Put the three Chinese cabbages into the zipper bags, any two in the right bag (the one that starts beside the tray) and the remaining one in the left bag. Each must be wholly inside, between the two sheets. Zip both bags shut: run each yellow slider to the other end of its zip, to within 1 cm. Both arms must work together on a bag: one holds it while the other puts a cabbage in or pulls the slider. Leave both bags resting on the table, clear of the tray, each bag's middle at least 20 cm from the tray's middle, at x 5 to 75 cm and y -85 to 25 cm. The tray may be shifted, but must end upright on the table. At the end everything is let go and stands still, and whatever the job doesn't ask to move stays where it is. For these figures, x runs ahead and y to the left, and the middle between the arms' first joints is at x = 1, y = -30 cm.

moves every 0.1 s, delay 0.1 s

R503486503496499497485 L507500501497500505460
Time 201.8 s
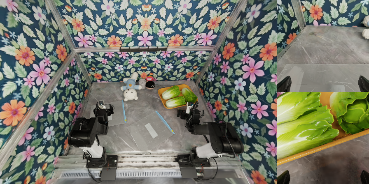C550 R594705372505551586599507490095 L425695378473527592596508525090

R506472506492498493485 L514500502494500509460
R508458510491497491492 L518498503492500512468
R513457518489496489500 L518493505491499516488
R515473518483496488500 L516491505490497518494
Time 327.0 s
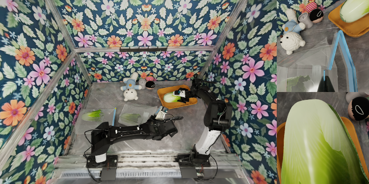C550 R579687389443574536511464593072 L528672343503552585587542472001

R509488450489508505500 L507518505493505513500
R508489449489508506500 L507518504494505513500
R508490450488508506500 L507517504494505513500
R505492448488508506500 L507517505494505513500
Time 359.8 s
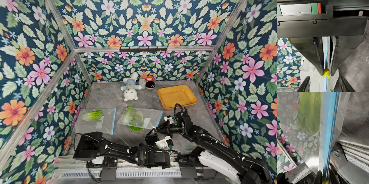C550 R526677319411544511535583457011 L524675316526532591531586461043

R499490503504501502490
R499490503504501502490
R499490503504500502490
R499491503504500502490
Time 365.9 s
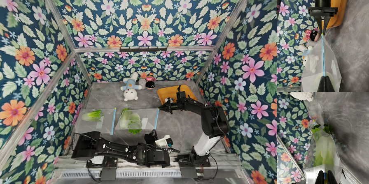C550 R538689368408538509532587462018 L524673316527532591531586461002

R508509509498504496525 L497499501
R504509498494502498500 L490498511503494502499
R500510491492500500500 L487497515505492502499
R499508490492499500500 L487497514505493503499
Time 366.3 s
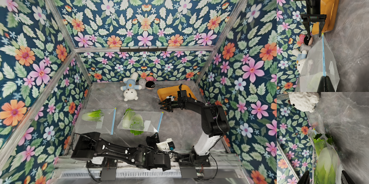C550 R540690373410541515533587464044 L527674313532535588532583455002

R499506490494499501500 L487498511505494504499
R499504491495499501500 L489499508505496504499
R508494489497499501500 L492500505504497503499
R517487484 L495500502503499502499
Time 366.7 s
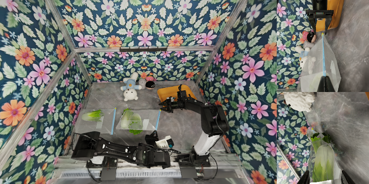C550 R541692370410542513534584458044 L525672316528532591533585460002

R525478483500499500500 L495513501503499503499
R528468483504498500500 L494525500504500505499
R529462485511495495500 L494534500505500505499
R530460487516493490500 L498538499505501505499
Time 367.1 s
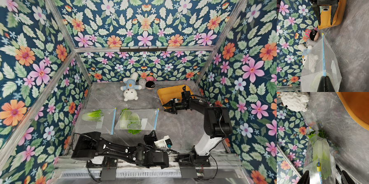C550 R550688367411544514535583456044 L521677317525530592531588463002

R532462487518492485500 L501538498505501505499
R533466486518493482500 L502536497505502504499
R535470485518493480500 L502534497506502503499
R535472485517493480500 L502533497506502502499
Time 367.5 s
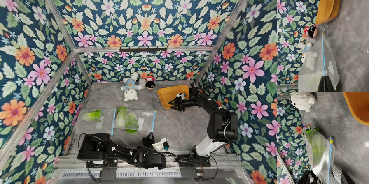C550 R560677366418554518548583472044 L519688318522526594525591468002

R525480488513494484500 L504523497504501501499
R522481489512494486500 L504520496504501500499
R519483489511494487500 L504518496503502499499
R521480492511495487500 L502520496503502500499
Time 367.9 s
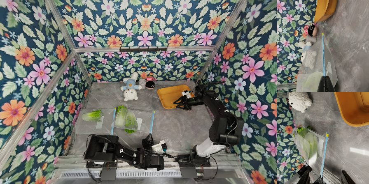C550 R568673364425563520560578482044 L519695318521522595524593473002

R518480494511496489500 L502519496503502501499
R511484494509497492500 L503516496503502501499
R505488495506497495500 L503515496502502501499
R503490496505498497500 L502515496
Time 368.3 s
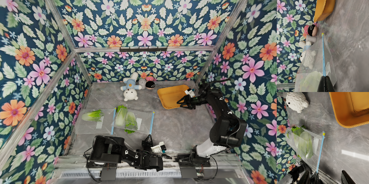C550 R572670363429567522566574488044 L518699318521519596523594476002

R502490498505499497500 L502516496501502502499
R502490499505499498500 L501517496501502503499
R502490499505499498500 L501519496501502504499
R501491499504499499500 L500519497500503504499
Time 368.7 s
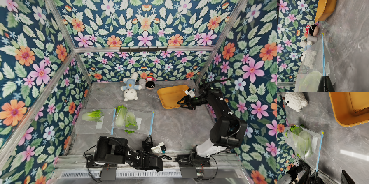C550 R572670363430568522567573490044 L518700318520516597524595479002

R501493500503500499500 L500517496499503504499
R501497500 L500516496498504504499
L501515496498504504499
L502515496498504504499
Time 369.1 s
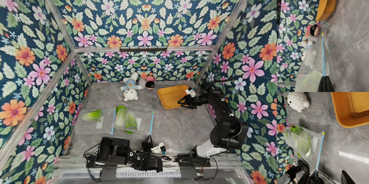C550 R572668362430568524568573492044 L518701318520515597525595480002

L502514496497504505499
L502514496497504505499
L502513496497503504499
L501512497497503504499
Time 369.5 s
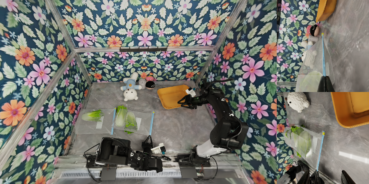C550 R572668362430568524568573492044 L518702317521515597523595481002

L501510498497503503499
L500507499497502502499
L501506499498502502499
L501505499498501502499
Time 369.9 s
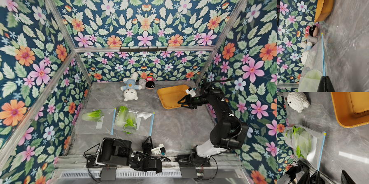C550 R572668362430568524568573492044 L518703317522516596522595479002

L500504500
L500503500
L501502500
hold
